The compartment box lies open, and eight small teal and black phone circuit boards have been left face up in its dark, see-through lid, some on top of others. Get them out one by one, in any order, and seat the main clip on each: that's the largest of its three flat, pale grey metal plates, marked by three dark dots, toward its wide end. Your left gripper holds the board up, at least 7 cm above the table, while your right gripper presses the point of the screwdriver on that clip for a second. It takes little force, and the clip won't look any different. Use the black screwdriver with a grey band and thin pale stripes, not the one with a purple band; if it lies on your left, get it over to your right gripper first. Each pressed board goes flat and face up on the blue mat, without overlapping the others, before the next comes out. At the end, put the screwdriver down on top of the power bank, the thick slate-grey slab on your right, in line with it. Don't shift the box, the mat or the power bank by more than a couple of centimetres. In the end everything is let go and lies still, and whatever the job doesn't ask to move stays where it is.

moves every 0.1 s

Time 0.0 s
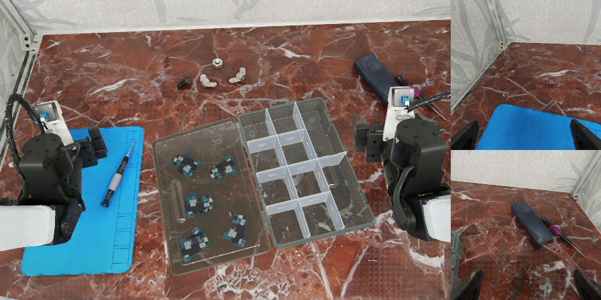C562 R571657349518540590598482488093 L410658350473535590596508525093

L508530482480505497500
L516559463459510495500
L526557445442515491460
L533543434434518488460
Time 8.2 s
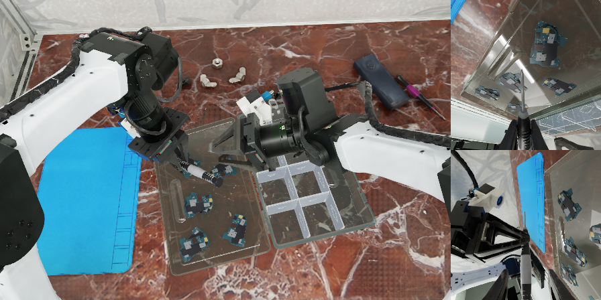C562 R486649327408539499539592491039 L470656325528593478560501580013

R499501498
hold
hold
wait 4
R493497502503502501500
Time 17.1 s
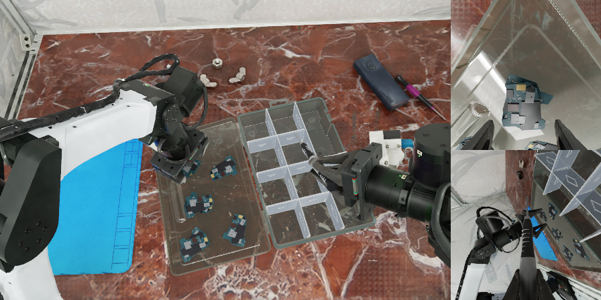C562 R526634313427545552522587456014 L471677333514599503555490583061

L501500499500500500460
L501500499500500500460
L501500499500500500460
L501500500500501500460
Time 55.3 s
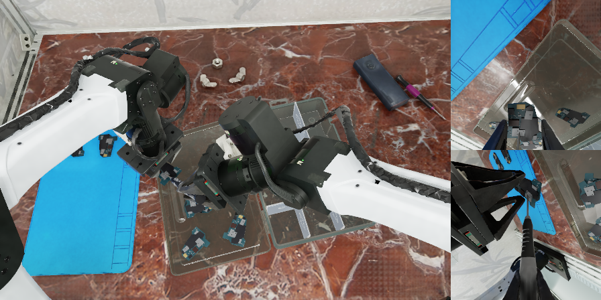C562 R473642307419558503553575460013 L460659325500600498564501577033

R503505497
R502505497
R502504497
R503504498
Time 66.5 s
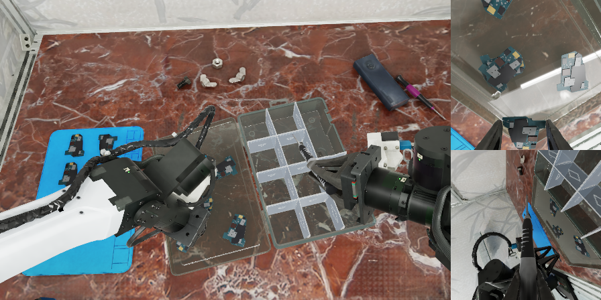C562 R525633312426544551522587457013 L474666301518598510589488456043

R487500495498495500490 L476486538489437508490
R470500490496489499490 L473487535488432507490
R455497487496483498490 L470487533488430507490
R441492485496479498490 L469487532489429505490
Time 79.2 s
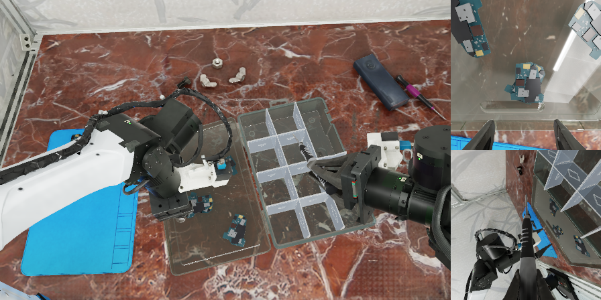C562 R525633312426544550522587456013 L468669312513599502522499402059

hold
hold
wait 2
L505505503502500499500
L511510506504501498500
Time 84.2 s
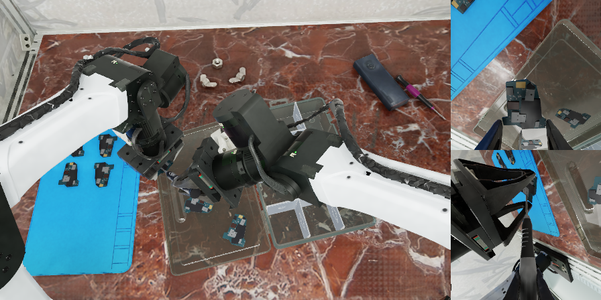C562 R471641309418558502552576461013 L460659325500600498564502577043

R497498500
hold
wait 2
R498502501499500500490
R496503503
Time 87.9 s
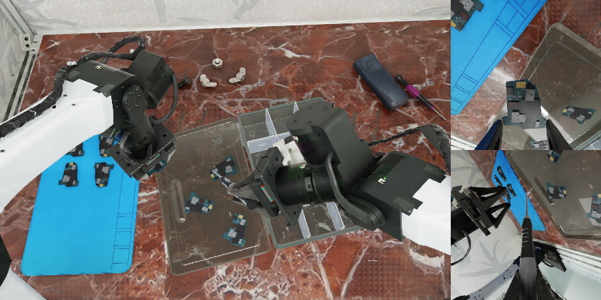C562 R498638304421560516545574450013 L454659325503600502576497564043

R574480527519524510490 L437524482502548503490
R572478527520523511490 L431524480502551503490
R563475526520520510490 L430525478501552503490
R554475523520516508490 L429525478501552503490
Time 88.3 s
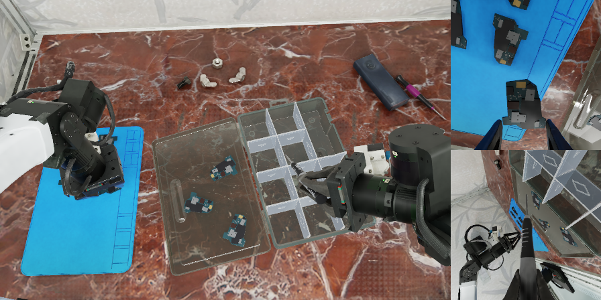C562 R524639309428553544525579445013 L430665317502600502595498530043

R536475520518511505490 L431525479501547503490
R524477517516508503490 L432525480501542503490
R509477513514503502490 L445526484501529502490
R503477510513500502490 L457527488501519502490
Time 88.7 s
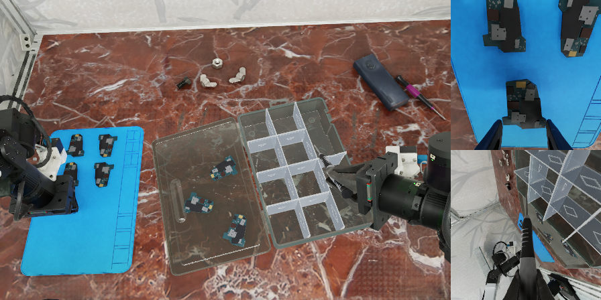C562 R533639312432551553518581445013 L408672309501600502600499504043

R499476510513499501490 L479526492499509500490
R498476509514498501490 L493525494498502499490
R498476509514498501490 L501521494496500499490
R498476509513499501490 L503518491495500498490
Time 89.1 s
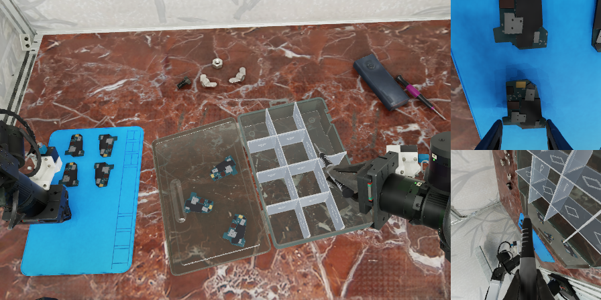C562 R533638312431549554518583447013 L404676308500600502600500501043

R498478509512499501490 L503514493495500498517
R499482508510499501490 L503512493496500499517
R499486506507500501490 L503511494496501499516
R499490504504500501490 L503511494496501499500
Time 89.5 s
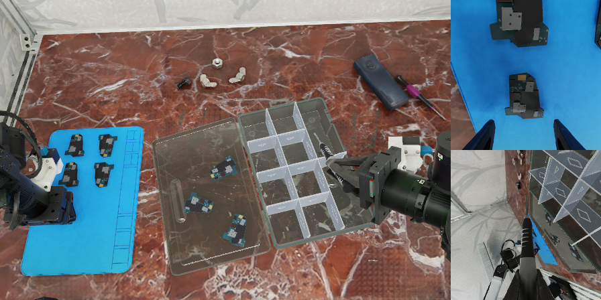C562 R533635314431545557518587454013 L404677308500600502600500501059

R499492502 L502510494496500499500
R500495502 L502510494496500499500
R500497501 L501501495501500500500
L501491497506500502500
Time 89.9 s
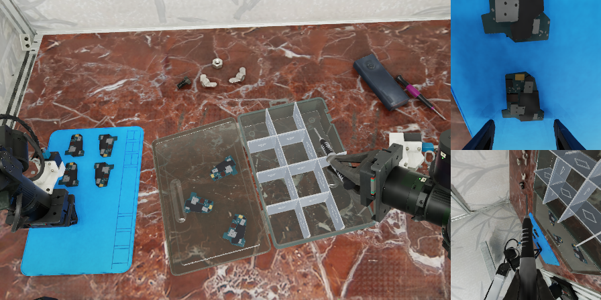C562 R533633314431543558517588455013 L405679306501600500600499501059

L500483500510500503500
L499478504512500504500
L499485504508500503500
L500493501504500501500
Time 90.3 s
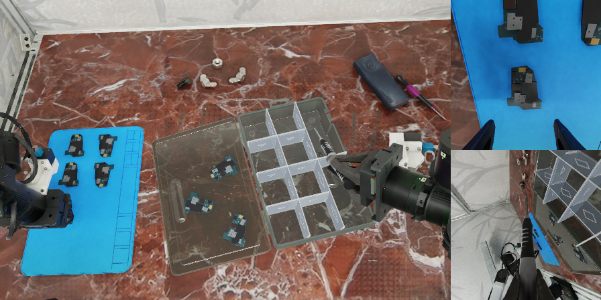C562 R533633314431543558517588455013 L405673307498599510600502501059

L500498498
L500498499
L500497500
L501497501
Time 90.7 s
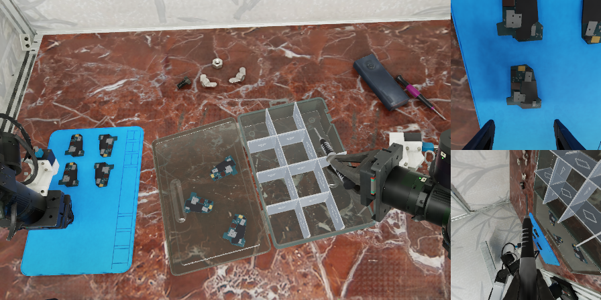C562 R533633314431543558517588455013 L405674306498599510600502501059

L500497500
L501498500
hold
hold
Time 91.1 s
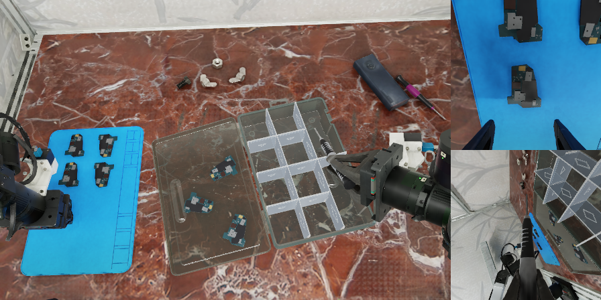C562 R533633314431543558517588455013 L405673307498599511600502501059

hold
L508496491495486498500
L517492483491471496500
L535479486489455496500
L548465494490444497500
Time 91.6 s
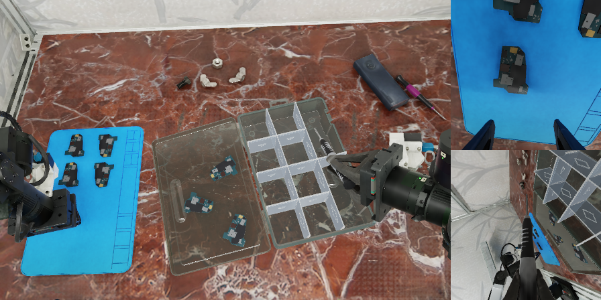C562 R533633314431543558517588455013 L412670303500600503597500524059

L563460510494439496500
L571463516496435495500
L580478520496435491500
L588490525496436487500
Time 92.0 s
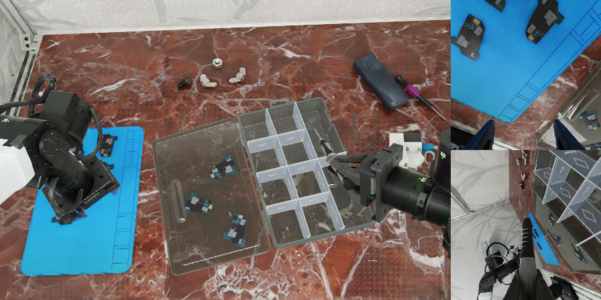C562 R533633314431543557517588455013 L432660309503600503578496562059

L591504525497440486500
L591514526498445485500
L575521520499457488500
L561523516499467490500
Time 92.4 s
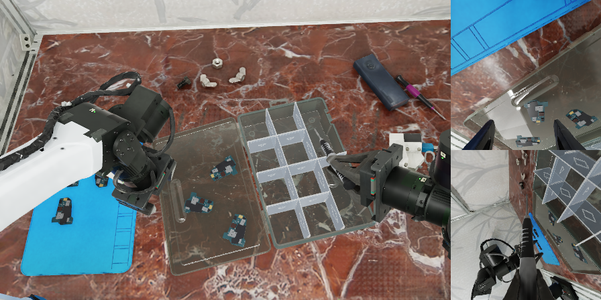C562 R533633314431543557517587455013 L461664314512599503538493592059

L539518509499481495500
L526513503498493498500
L515507502498498499500
L509503502
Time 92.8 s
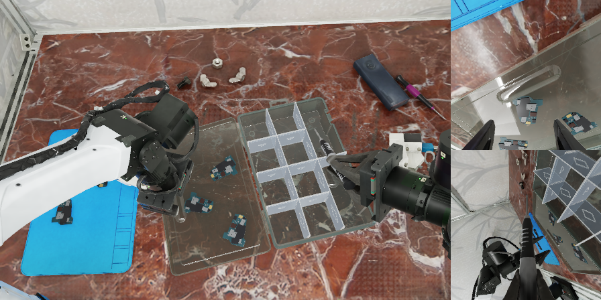C562 R533633314431543557517587455013 L467669314513599503530493595059

L506501503
L506501502
L506501502
L506501502
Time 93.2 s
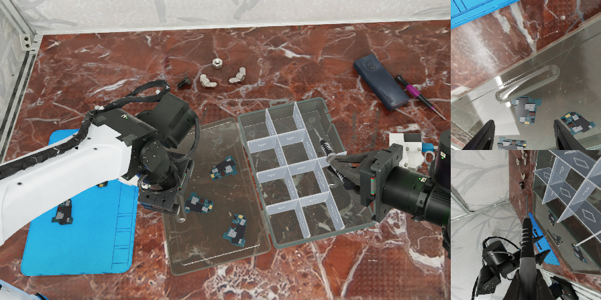C562 R533633314431543557517587455013 L468669315514599503529493595059

L505501501
L503501500
L502501499
hold
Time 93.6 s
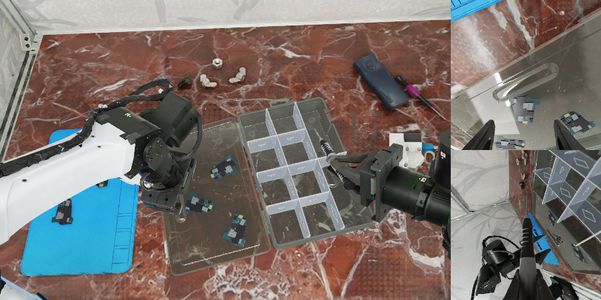C562 R533633314431543557517587455013 L469669315514599502529494596059

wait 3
L505506505503501499500
L510511509505502497500
L509520507504502498500
L505526501502502499500
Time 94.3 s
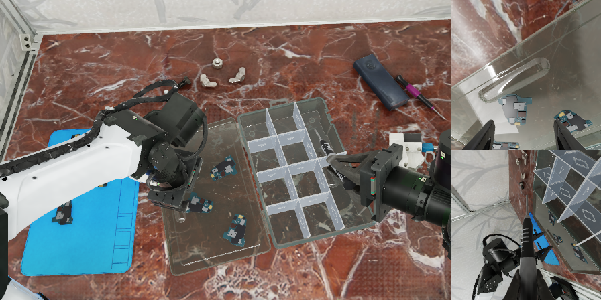C562 R533633314431543557517587455013 L472672317516599505530490595059

L499525495499501501500
L496518493498501502500
L496511494
L495509494
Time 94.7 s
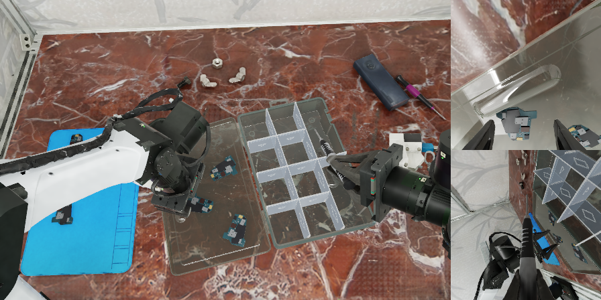C562 R533633314431543557517587455013 L472676316516599504531491595059

L495508493
L495507494
L496505495
L496505495
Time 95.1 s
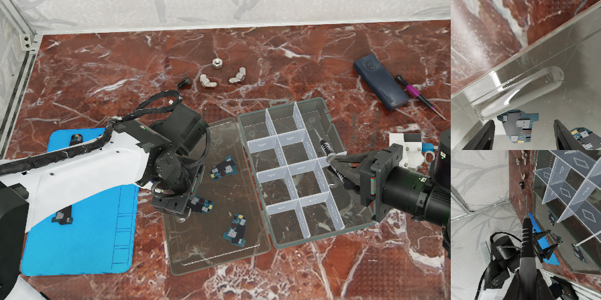C562 R533633314431543557517587455013 L472677316516599504531491595059

L495505494
L495505494
L496504495
L498502498
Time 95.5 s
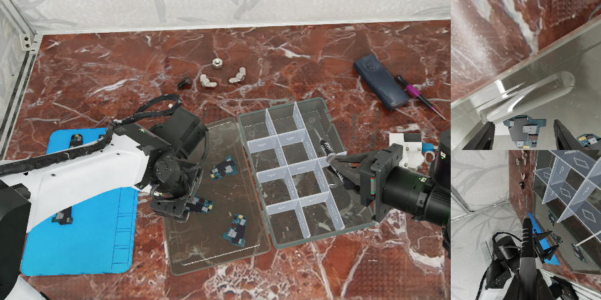C562 R533633314431543557517587455013 L471678315515599503531493595059

hold
hold
L499500500500500500460
L499500500500500500460
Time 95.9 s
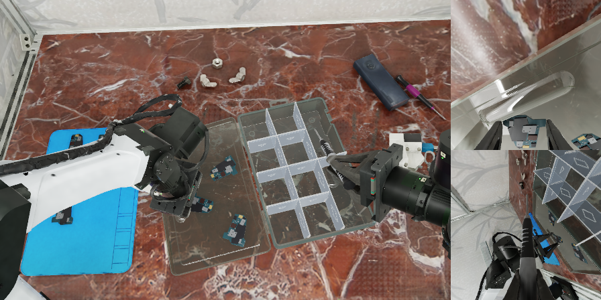C562 R533633314431543557517587455013 L471678315515599503531492595043

L499500499499500501460
L499500500499500501460
L499500500499500500460
R494500498500498500490 L498491499502500499490
R488500496499495499490 L497482499505499497490
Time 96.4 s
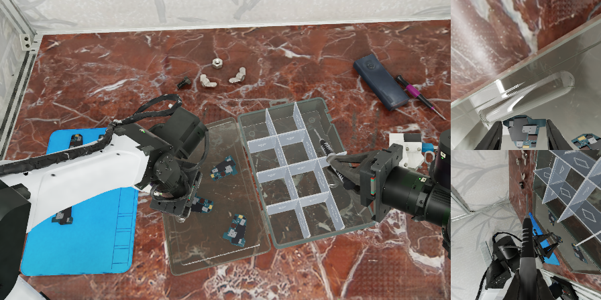C562 R532633314430543557518588455013 L471678314515599503531492595043

R473500491498489499490 L483466495501506502490
R459499486497483498490 L470451493498513507490
R447501483495479497490 L462448506492522515490
R443500482494478497490 L455451519488528521490
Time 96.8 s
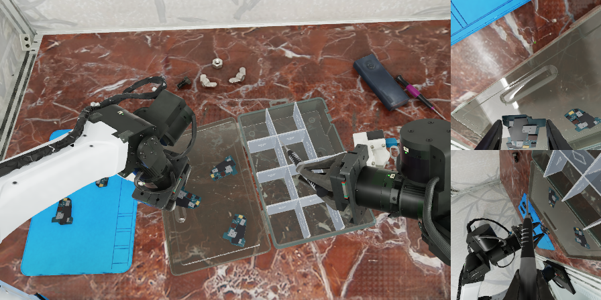C562 R518633310421547540528585455013 L465665316510599501542495591043

R440500483495479497490 L469467528493520516490
R439501483495479496490 L482485527498510509490
R437500483496480497490 L489495511499505505490
R436501485497481497490 L493496506500502503490
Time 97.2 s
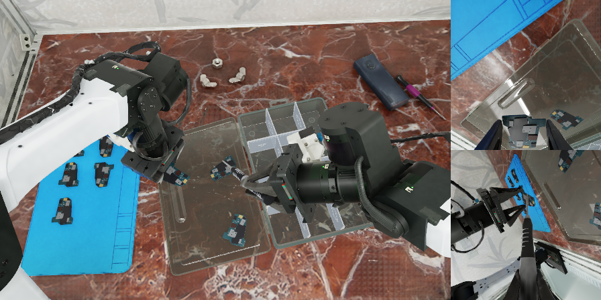C562 R499634305416552518541581457013 L461660324503600498552500586043

R439504495497485497490 L494496504
R441505506498489497490 L495496504
R453509515498494497490 L495496504
R464513517498497497490 L495496505
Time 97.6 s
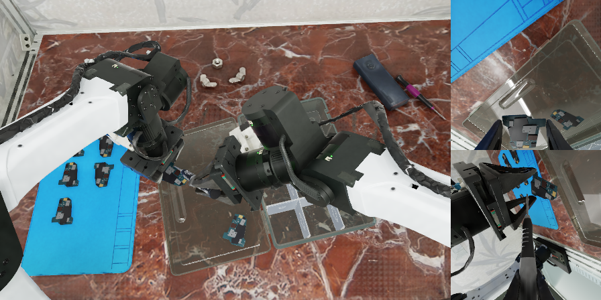C562 R478636308417555504550577461013 L461659325502600498552501585043

R480515512498499497490 L495497504
R489514508498500497490 L497498503
R495509502 L498500500
R497505500
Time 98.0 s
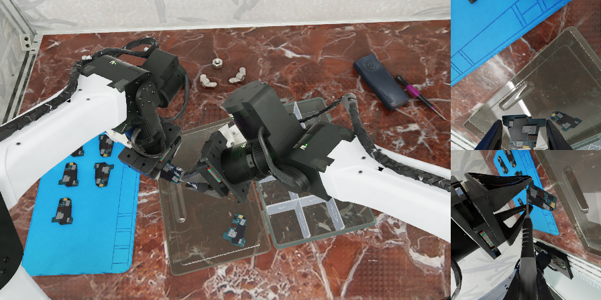C562 R474640311418557502552575459013 L460659325501600499552501585043

R498503499
R498502499
R498503499
R498503499
R499503499
R499502500
hold
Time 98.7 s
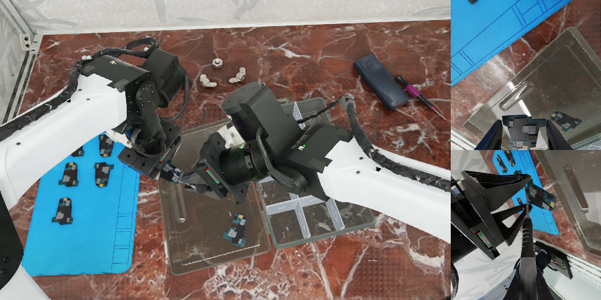C562 R474640311418557502552575459013 L460659325500600499552501585043

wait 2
R501503500
R501504499
R501506499499500499490
R501507499
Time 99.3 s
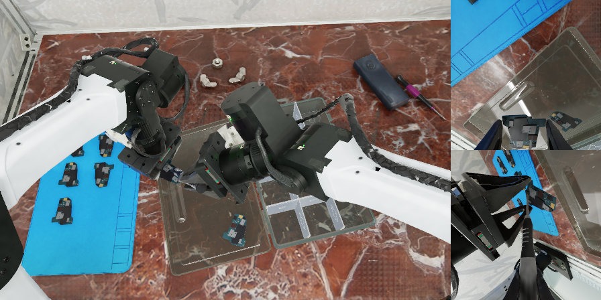C562 R474641311418558502552575459013 L460659325500600499552501585043

R501509498498500498490
R502508498
R503508497
R504508497
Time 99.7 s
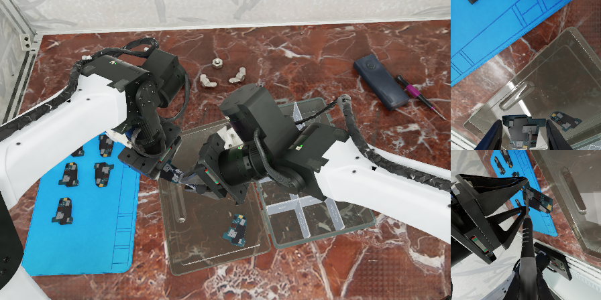C562 R474642311419558502553574459013 L460659325500600499552501585043

R504507497
R504507497
R504507497
R504507497
R503507496
R503506497
R503505497
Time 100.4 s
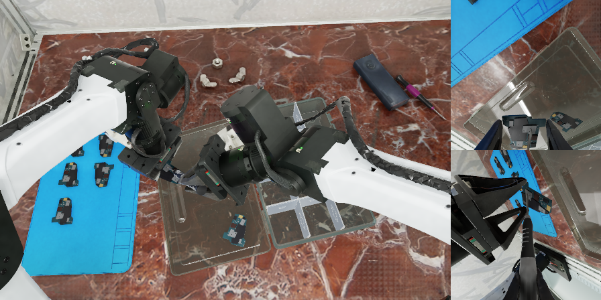C562 R474642311419558502552575459013 L460659325500600499552501585043

R503505497
R503504497498500498490
R503504497498500498490
R503504497498500498490
R503503497498500498490
R503503497498500498490
R503503497498500498490
R503503497498500498490
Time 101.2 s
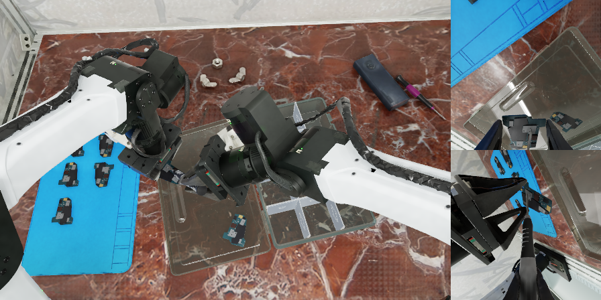C562 R474642311419558502552575459013 L460659325500600499552501585043

R503504497
R502504498
R502504498
R502504498
R502503499
R502504499
R502504499
R501503499
R501503499
R501503499
R501503499
R501502499
R501502499
R501502499
R501502500
R501502500
R501502500
R501502500
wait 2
R500494501
R499486501
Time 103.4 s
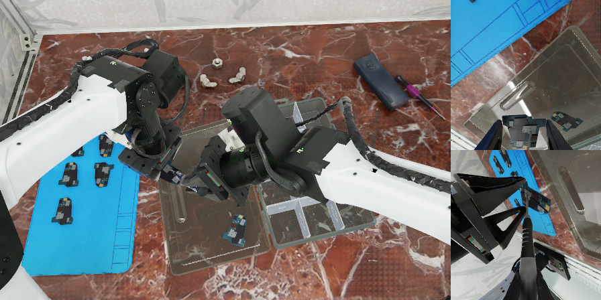C562 R474642310419559501553574459013 L460659325501600498552501585043

R514473491500502499490
R529460481501504500490
R550458492507512505490 L497502504502514499490
R561456511516520512490 L493504506504527498490
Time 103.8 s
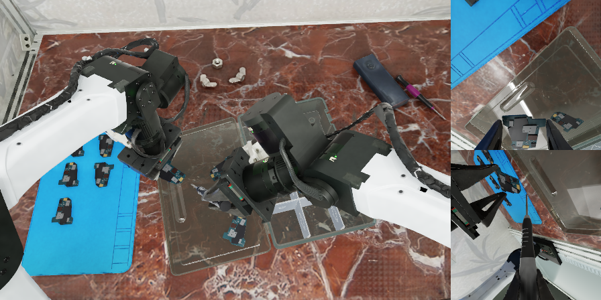C562 R487639301424565501556567451013 L460659326500600499557500582043

R566463528522524516490 L476512504505546499490
R565465535525525517490 L460519498505558500490
R560465537527523517490 L444525491504566502490
R559464537529522517490 L439527490504570502490
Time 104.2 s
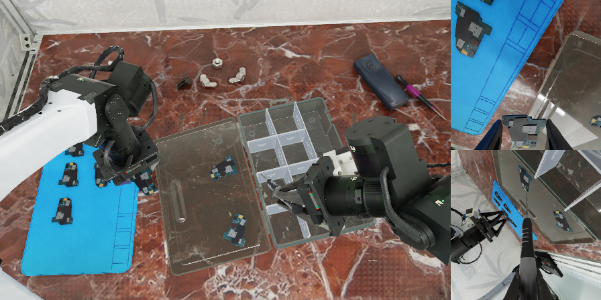C562 R515642304426561528538572441013 L445665324501600501588499547043

R551463536529520515490 L438528489504564502490
R543462533528516513490 L440528490503558502490
R527460530526510510490 L454527492503540501490
R517461527525506507490 L466527493502525500490
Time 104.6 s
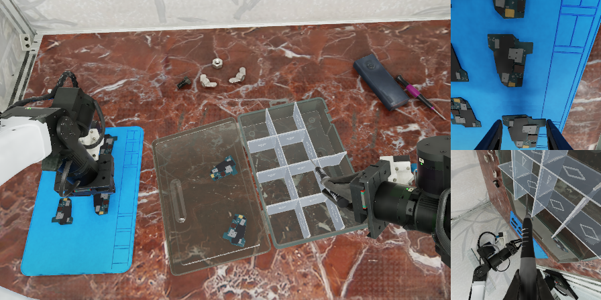C562 R532643309432556548520577439013 L425674319500600500600500505043

R505461523524502505490 L484523494501512499490
R498460520523499505490 L495520495500503499490
R494459520523497505490 L501516495
R494459520523497505490 L501514492497500499490
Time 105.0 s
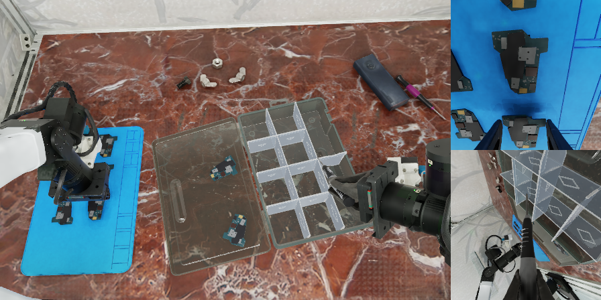C562 R534643309433555550518577439013 L422677319500600501600500500043

R493459520523497504490 L501512491496500499517
R494459520523497504490 L501510493497500498517
R494461519522498504490 L501509494497500498516
R495464518519499504490 L502509494497500498500
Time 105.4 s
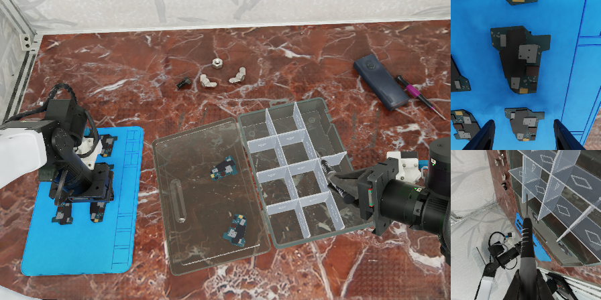C562 R534641310432551552519581445013 L422678318500600501600500500059

R496469516517499504490 L502509494497500498500
R496474514513500503490 L502509494
R497478512511500502490 L502500494501500498500
R498483509508500502490 L502490496506500499500
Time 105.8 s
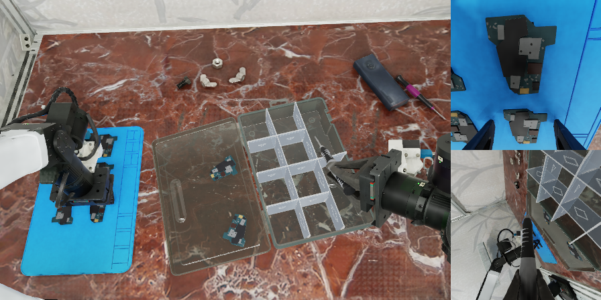C562 R533635313431545556517587453013 L422680316500600498600500500059

R500489507505501501490 L502482499509500499500
R500496503 L502476504512500499500
L502482505509500499500
L502491502505500499500
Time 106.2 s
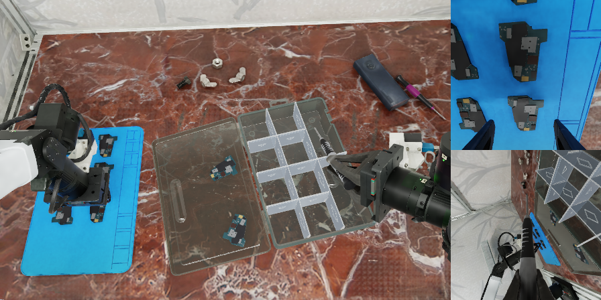C562 R533633314430542558517588457013 L422674317500600507600500500059

L502497501
L502497500
L502497501
L502497501
L502497501
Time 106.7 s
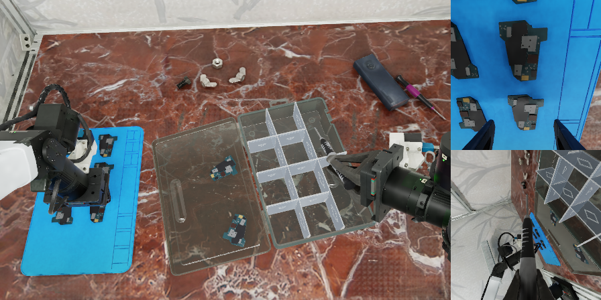C562 R533633314430542558517589457013 L422674316500600507600500500059

L502497501
L501498501
hold
hold
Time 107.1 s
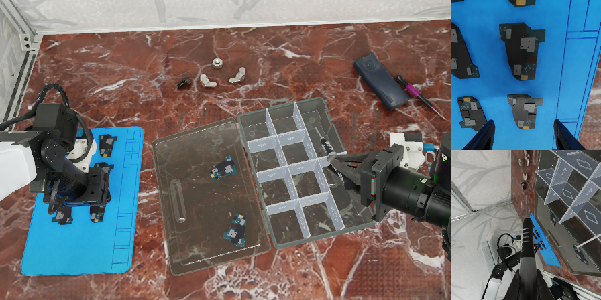C562 R533633314431542559517588456013 L422674316500600508600500500059

hold
L508496497498505500500
L516493495496509499500
L536483500495520499500
L554473508497530499500
L570469518499539498500
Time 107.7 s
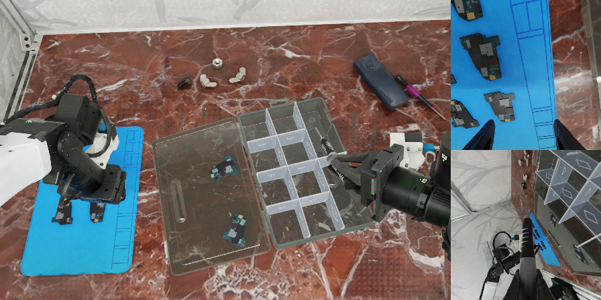C562 R533633314431542559516588456013 L434668318503600507598498479059

L576474520499542498500
L578484519497544499500
L579490519498545499500
L580499520498545499500
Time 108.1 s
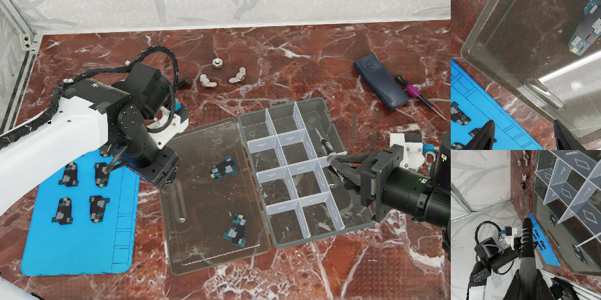C562 R533633314431542558517588456013 L461661325509599506579497438059

L580504520499544499500
L571510518499537500500
L562513515499531500500
L542512511499520500500
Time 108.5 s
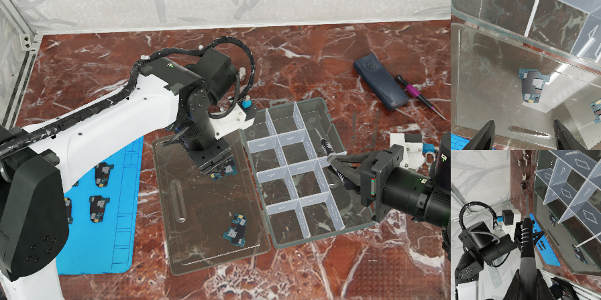C562 R533633314431542558517588456013 L485664332512599503552496414059

L529510509499512500500
L515506505499507500500
L509504502499504500500
L505504500499503500500
